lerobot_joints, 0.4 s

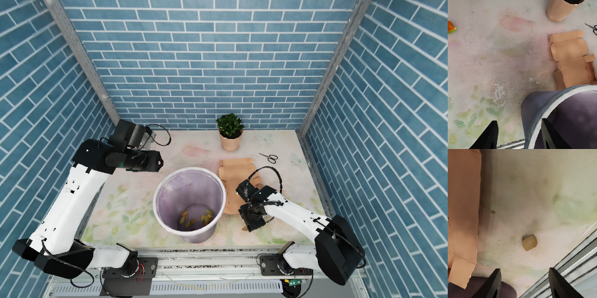R joints 38 74 44 -56 -8 104, 150 -161 56, -3 15 -99, -92 -40 -3, 50. L joints -23 79 103 -81 -1 -19, 277 187 322, 49 -20 -84, -11 -98 17, 44. Camera -125 -45 883, 64 -2 -77, -1 -100 2
{"right_j1.pos": 37.8, "right_j2.pos": 73.9, "right_j3.pos": 44.0, "right_j4.pos": -55.8, "right_j5.pos": -8.0, "right_j6.pos": 104.0, "right_grip.pos": 54, "left_j1.pos": -23.2, "left_j2.pos": 78.7, "left_j3.pos": 103.0, "left_j4.pos": -81.4, "left_j5.pos": -0.7, "left_j6.pos": -19.4, "left_grip.pos": 47}

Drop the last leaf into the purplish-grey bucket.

{"right_j1.pos": 37.5, "right_j2.pos": 75.2, "right_j3.pos": 42.8, "right_j4.pos": -55.2, "right_j5.pos": -8.3, "right_j6.pos": 103.7, "right_grip.pos": 54, "left_j1.pos": -23.2, "left_j2.pos": 78.7, "left_j3.pos": 103.0, "left_j4.pos": -81.4, "left_j5.pos": -0.7, "left_j6.pos": -19.4, "left_grip.pos": 49}
